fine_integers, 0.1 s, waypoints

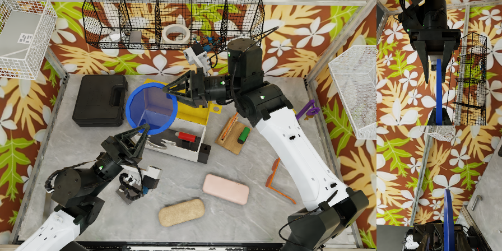R 379 40 396, 1 98 -18, 27 -17 -95, 30. L 299 95 357, 66 -69 31, 27 -17 -95, 5. Camera 66 -2 834, 46 -1 -89, 1 -100 1
37852,4049,39615,-17364,-2289,-2052,3019,29873,9491,35733,-5137,14528,-19297,491

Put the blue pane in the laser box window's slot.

38376,4415,39153,-17403,-2226,-2074,3052,29865,9496,35758,-5143,14503,-19355,0
